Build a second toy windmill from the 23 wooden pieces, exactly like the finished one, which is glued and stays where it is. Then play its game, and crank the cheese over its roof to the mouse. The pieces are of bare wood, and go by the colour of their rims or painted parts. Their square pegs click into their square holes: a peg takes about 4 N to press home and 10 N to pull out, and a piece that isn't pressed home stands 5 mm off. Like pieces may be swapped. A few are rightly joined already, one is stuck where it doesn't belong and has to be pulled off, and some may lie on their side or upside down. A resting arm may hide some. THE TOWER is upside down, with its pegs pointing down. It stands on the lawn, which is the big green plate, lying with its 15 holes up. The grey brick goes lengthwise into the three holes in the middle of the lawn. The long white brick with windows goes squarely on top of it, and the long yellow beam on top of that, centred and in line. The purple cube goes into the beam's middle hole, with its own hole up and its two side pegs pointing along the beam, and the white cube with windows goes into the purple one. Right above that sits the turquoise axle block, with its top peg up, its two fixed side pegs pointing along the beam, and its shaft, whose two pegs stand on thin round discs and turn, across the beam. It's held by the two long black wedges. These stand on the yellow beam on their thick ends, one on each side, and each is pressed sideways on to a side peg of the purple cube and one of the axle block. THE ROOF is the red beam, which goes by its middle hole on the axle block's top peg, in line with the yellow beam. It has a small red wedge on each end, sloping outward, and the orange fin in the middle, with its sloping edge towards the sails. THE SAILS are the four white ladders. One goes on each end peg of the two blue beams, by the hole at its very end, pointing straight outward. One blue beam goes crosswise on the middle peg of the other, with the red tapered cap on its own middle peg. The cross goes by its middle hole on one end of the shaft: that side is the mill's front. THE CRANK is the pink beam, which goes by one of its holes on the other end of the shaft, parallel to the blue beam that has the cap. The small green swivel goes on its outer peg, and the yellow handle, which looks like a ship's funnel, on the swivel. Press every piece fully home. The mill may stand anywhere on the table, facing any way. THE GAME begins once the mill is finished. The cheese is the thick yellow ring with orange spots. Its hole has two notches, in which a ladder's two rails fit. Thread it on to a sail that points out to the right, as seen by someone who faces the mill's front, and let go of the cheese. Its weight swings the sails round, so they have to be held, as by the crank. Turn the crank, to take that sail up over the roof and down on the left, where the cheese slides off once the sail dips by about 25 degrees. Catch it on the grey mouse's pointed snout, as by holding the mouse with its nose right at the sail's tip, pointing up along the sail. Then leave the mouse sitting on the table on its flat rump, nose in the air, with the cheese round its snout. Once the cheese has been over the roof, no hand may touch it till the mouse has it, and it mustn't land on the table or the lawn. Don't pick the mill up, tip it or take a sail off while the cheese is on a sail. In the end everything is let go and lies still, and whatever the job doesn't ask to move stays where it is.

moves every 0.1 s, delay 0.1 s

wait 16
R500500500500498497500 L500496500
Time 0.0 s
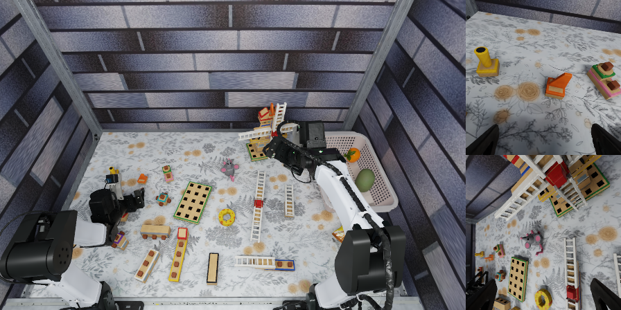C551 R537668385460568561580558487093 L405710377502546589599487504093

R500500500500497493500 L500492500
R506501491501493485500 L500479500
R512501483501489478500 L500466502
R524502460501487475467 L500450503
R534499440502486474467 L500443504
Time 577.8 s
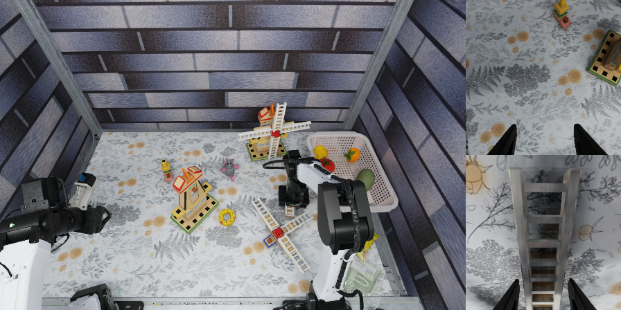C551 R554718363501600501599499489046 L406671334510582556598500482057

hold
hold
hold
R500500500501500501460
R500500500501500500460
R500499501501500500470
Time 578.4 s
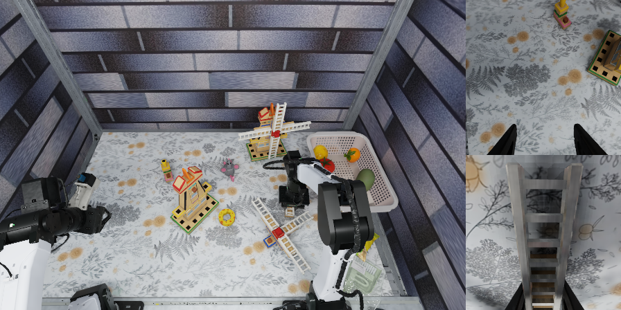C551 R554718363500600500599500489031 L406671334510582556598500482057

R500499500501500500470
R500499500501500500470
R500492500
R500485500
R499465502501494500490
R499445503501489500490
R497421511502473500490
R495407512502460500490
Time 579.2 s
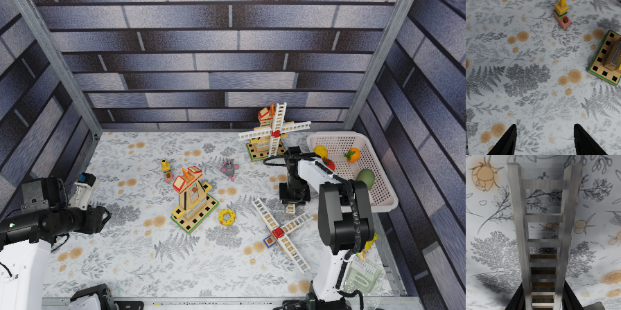C551 R554708365500600501600500496031 L406671334510582556598500482057

R491409505500449500490
R487419496496443498490
R480445484492439497490
R470465479490436496490
R463488470490435495490
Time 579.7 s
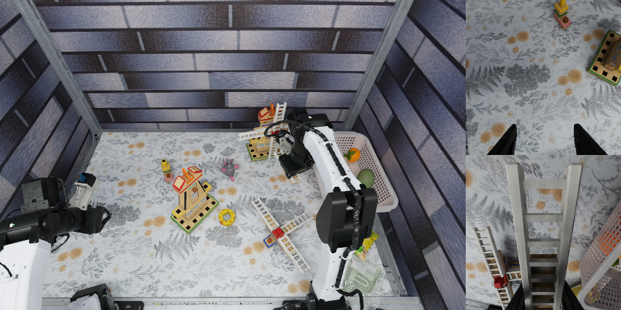C551 R549677372499600507583497555031 L406671334510582556598500482057

R460497468493435496490
R463509457495437497490
R468516448498438498490
R476518440501444500490
R479518443506449503490
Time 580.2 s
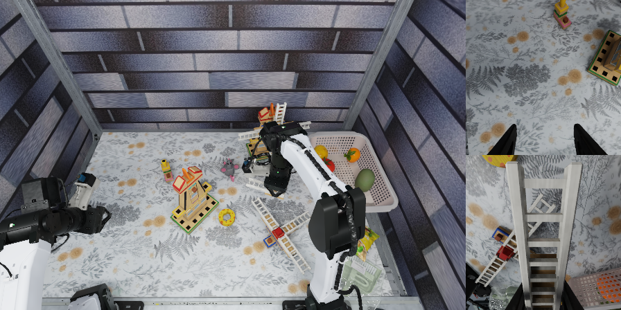C551 R535685354502600493523506597031 L406671334510582556598500482057

R482523445507452504490
R483528445507454504490
R484526456506456504490
R486522466506457504490
R489516485506467504490
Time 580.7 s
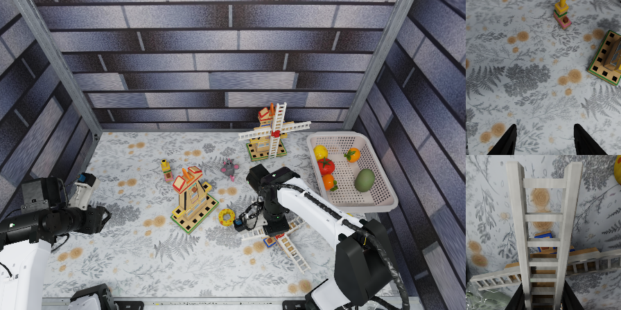C551 R531698329502600495468506595031 L406671334510582556598500482057

R492513495505476503490
R494509502505486502490
R495507503504491502490
R496503502503493501490
R497500501503495501490
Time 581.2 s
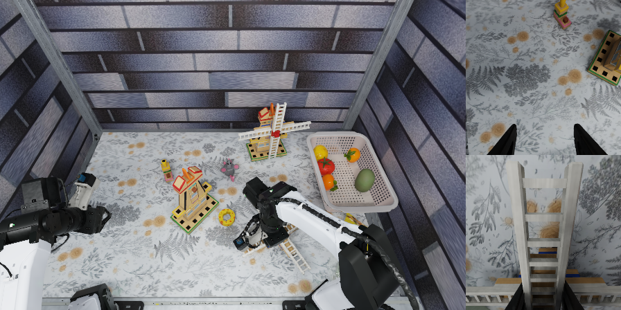C551 R529703328500600498453502588031 L406671334510582556598500482057

R498498500502496500490
R499498499501496500490
R499497498501496500490
R499497498501496500490
R499497498501496499490
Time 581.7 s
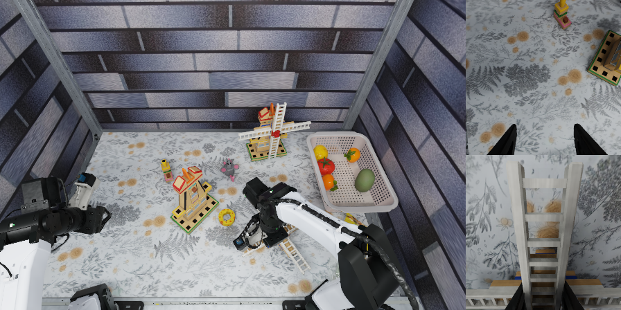C551 R529703328500600499452501588031 L406671334510582556598500482057

R499497498501497499490
R500497498501497499490
R500497498501497499490
R500497498501497499490
R500497498501497499490
R500497498501497499490
R500497498501497500490
R500497498
R501497499
R501498499
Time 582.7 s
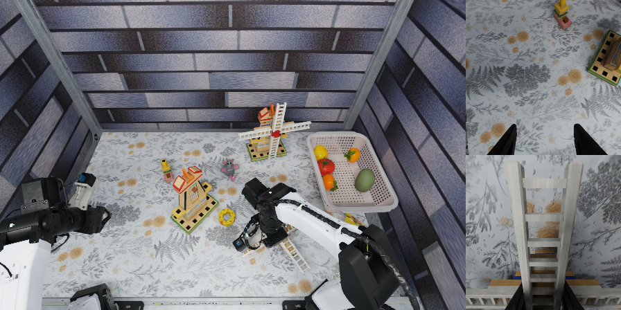C551 R528703328500600500450500586031 L406671334510582556598500482057

R501498498
R501498498
R501498498
R501498498
R501498498
R501499498
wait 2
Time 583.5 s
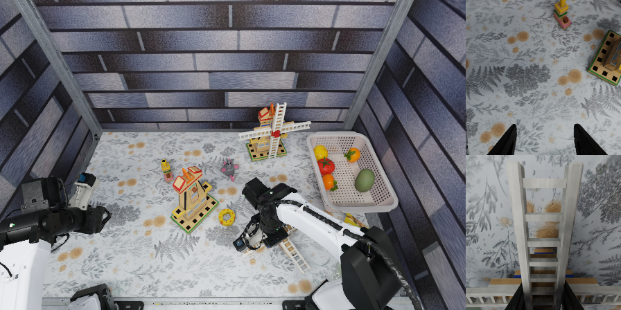C551 R528703328499600500449499586031 L406671334510582556598500482057

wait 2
R501502502
R501503505
R501509506501500500490
R502513506
R501516506
R500514508
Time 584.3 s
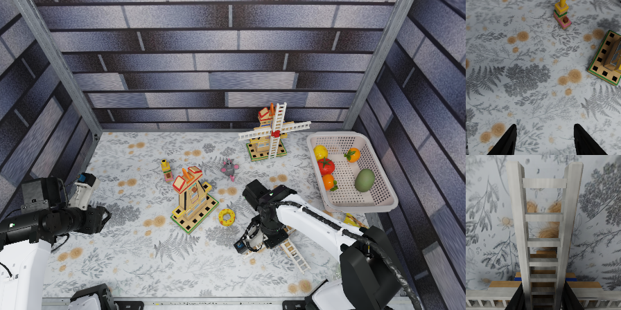C551 R529705327500600500448500585031 L406671334510582556598500482057

R499513509502501501490
R499513509502502501490
R500513508502502501490
R500512509502502501490
R500509509
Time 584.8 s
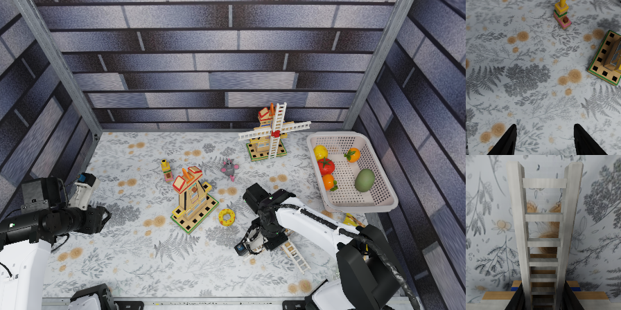C551 R529709328500600501447499585031 L406671334510582556598500482057

R499507508
R499505507
R500505506
R500505506
R500505505
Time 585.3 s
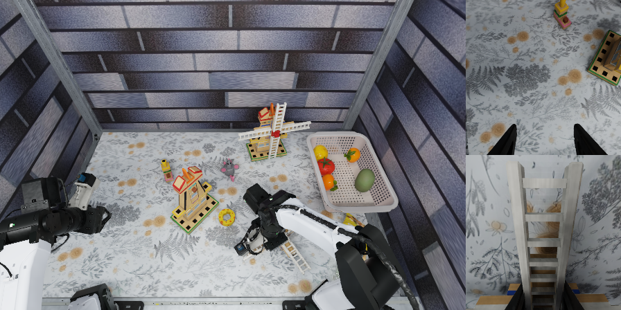C551 R529709329499600502448497585031 L406671334510582556598500482057

R501505505
R501504505
R501504505
R500504505
R500504505
R500504505
R500504505
R500504505
R500503505
R500502504
R500500503
hold
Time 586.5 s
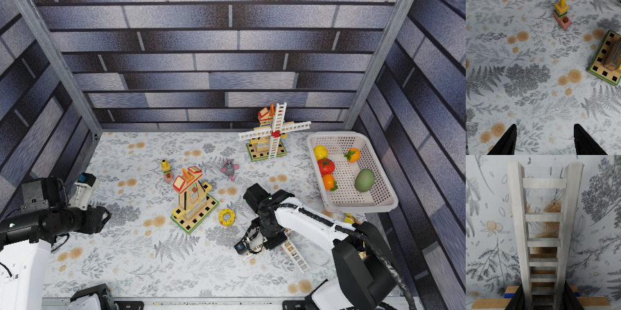C551 R529710330499600502448498586031 L406671334510582556598500482057

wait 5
R500500501
R501501501499500500490
hold
hold
hold
hold
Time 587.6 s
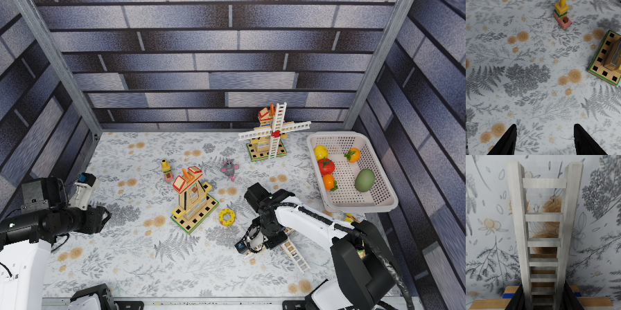C551 R530711330500600501449499586031 L406671334510582556598500482057

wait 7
R499500500
R500502499
R500503499498500500490
R500504498
R500505498498500499490
R500504499498500499490
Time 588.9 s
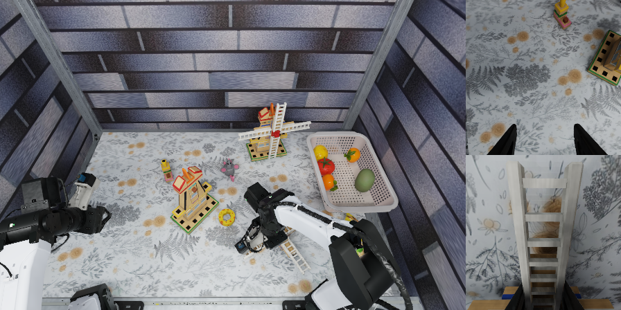C551 R530712330500600500449500586031 L406671334510582556598500482057

R500503499
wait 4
R499503500500501501490
R499505500
R500508498
R501511496498502500490
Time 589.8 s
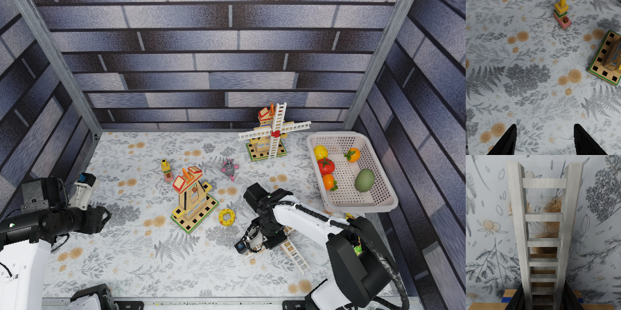C551 R530712330500600499449501586031 L406671334510582556598500482057

R502513493497501500490
R503513491496501499490
R504514489495501499490
R504516487494501499490
R504516488494501499490
R504515488494501499490
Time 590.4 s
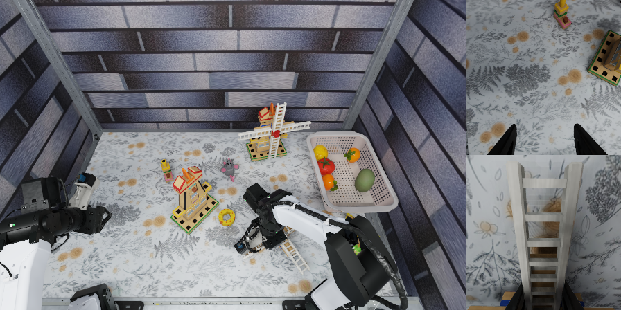C551 R530714330500600499449501586031 L406671334510582556598500482057

R504513488495501499490
R504511488495501499490
R502501494498501500490
R500492500502501500490
R500492500
R500492500
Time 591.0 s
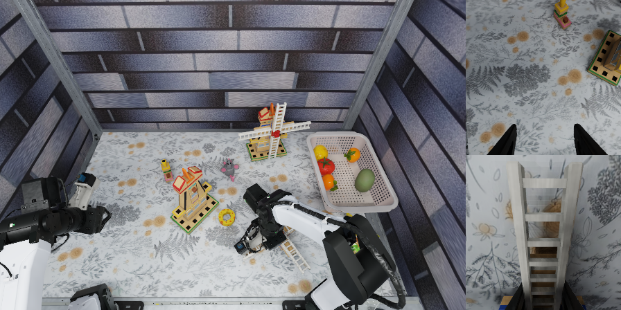C551 R530714330500600498449502586031 L406671334510582556598500482057

R501493500
R501494500
R501494500
R501494500
R501494500
R501494500
R501494500
R501495500
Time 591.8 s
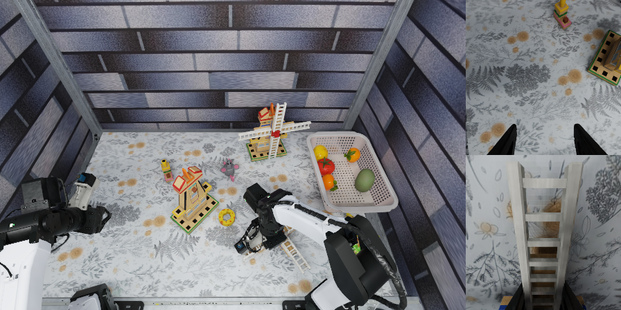C551 R530713330500600499450501586031 L406671334510582556598500482057

R501496501
R501496501
R501496501
R501496501
R501496501
R501496501
R501496501
R501498501
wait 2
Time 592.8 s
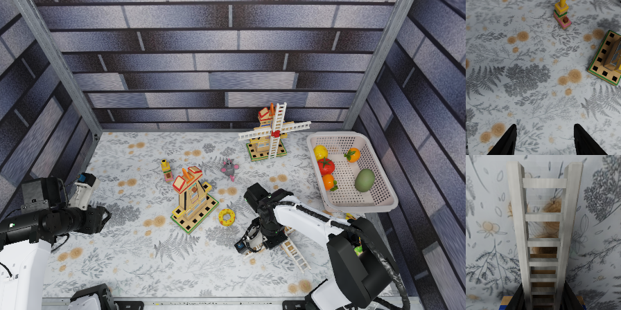C551 R530712330500600499450500587031 L406671334510582556598500482057

hold
R501503498499500499490
R502507496498500499490
R503509494497500499490
R504512492495500499490
R504514490494500498490
R504516487493500498490
R505517486493500498490
R505517485492500498490
R503514488494500499490
R502513489494500499490
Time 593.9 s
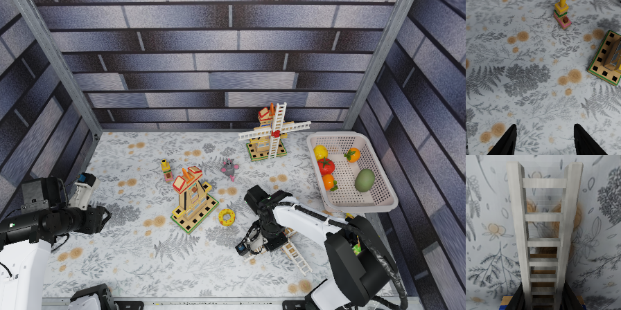C551 R531714328501600497450504587031 L406671334510582556598500482057

R502513489494500499490
R503513490494500499490
R500506499499500500490
R496500507503500502490
R496500507503500502490
R496500507503500501490
R497501506
R498501505
R498501504
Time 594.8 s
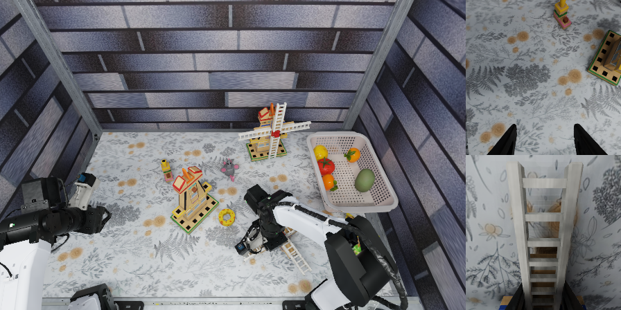C551 R530714329500600498450502587031 L406671334510582556598500482057

R498501504
R499501504
R499501504
R499501504
R498501504
R499501504
R499501504
R499501504
R499497504
R499492504
R499492504
R500494502
R502498499
R503500498
R502500498
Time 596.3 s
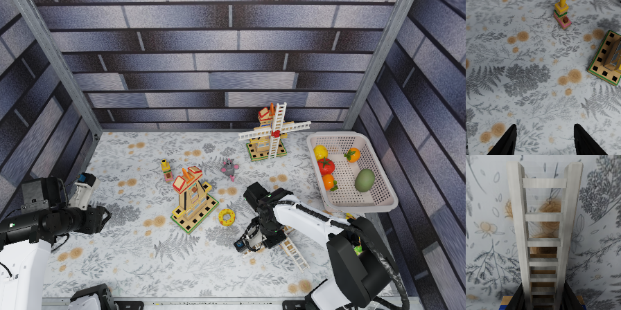C551 R529712330499600500450500587031 L406671334510582556598500482057

R502500498
R502500498
R502500499
R502500499
R502500499
R502500499
R502500499
R502500499
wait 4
R499491499
R498481498500499501490
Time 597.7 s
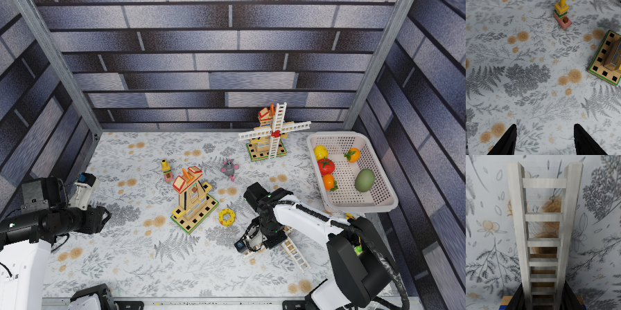C551 R530712330500600499450501587031 L406671334510582556598500482057

R498482499
R498489499
R500498496
R501502496
R500502497
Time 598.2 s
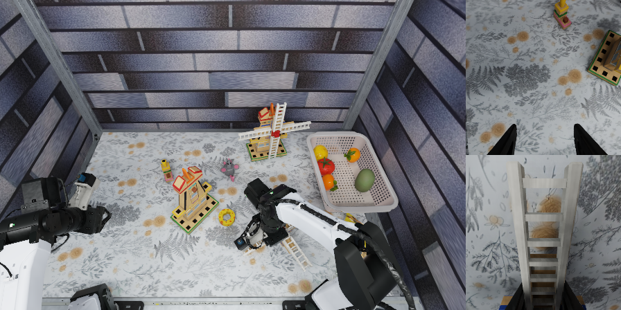C551 R530707330500600500450499587031 L406671334510582556598500482057

R499502498
R499502498
R499502499
R499502498
R499502498
R499502498
R499502498
R499502498
R499502499
R499507499
R499511499
R499511499
R499515499
R499516500
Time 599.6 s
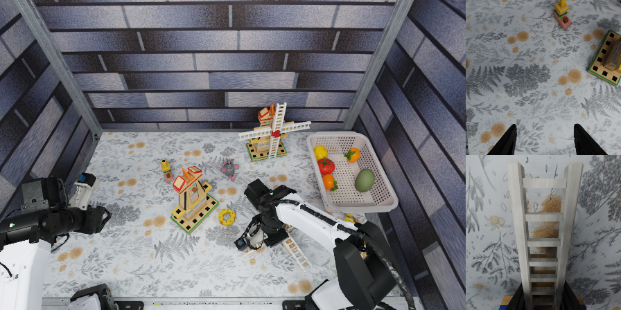C551 R530708330499600501450499587031 L406671334510582556598500482057

R499517500
R499517500
R499516501
R499515501
R499515500
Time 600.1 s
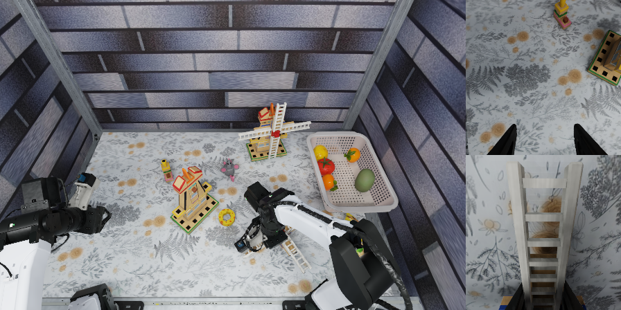C551 R530712330500600500450500587031 L406671334510582556598500482057

R499513500
R500511499
R500508500
R500508499
R500508499
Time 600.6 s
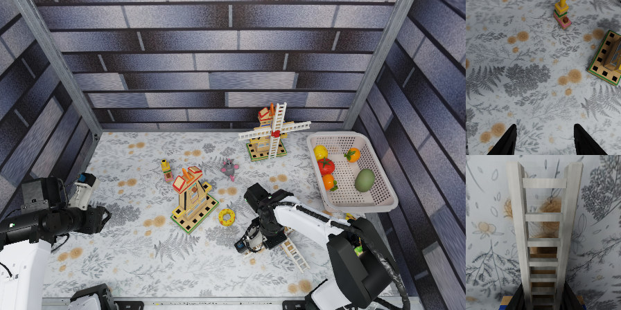C551 R529713331499600501450499587031 L406671334510582556598500482057

R500508499
R500507499
R500508498
R500508498
R500508498
R500508498
R500507498
R500506498
R500503499
R500502500
R500502500
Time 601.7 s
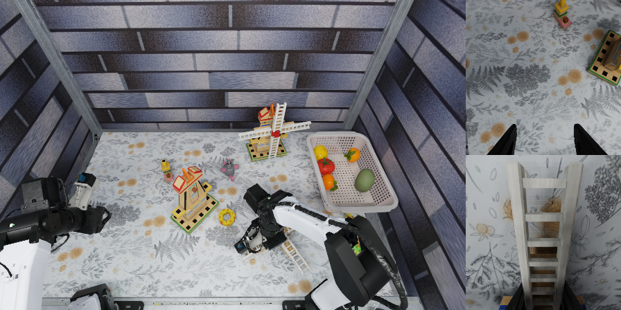C551 R530714330500600500450500587031 L406671334510582556598500482057

R500502499
R499502499
R499502499
R500502499
R500502499
R500502499
R500502499
R500502499
R500502499499500501527
R499502499499500501527
R499502499499500501525
R499501499
R499502498
R499502498
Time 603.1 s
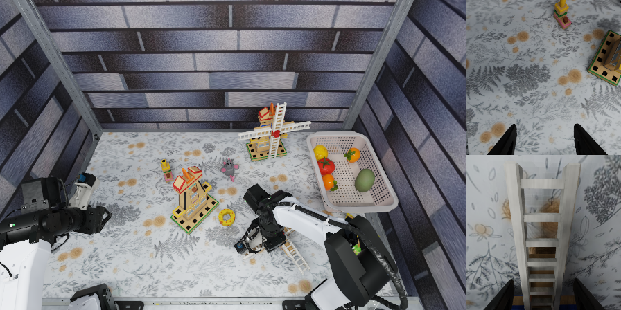C551 R529714331499600500450499586057 L406671334510582556598500482057

R499501498
R500501498
R500501498
R500502498
R499502498
R499502498
R500501498
R500501498
R500501498
R500501498
R500501498
R500501498
R500501498
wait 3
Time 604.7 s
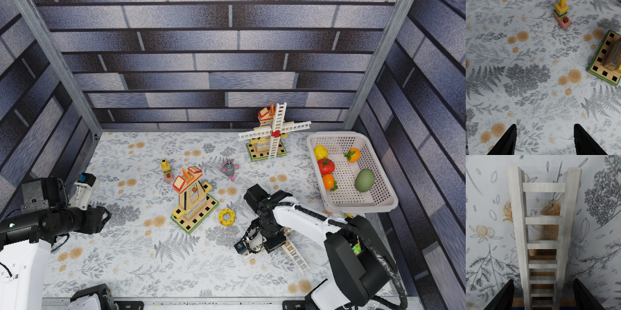C551 R529714330499600499450500586057 L406671334510582556598500482057

hold
R500495500
R500488499
R500474500
R498460503501501500500
R492459516508515504484
R489466525513529506484
R485478537515542509490
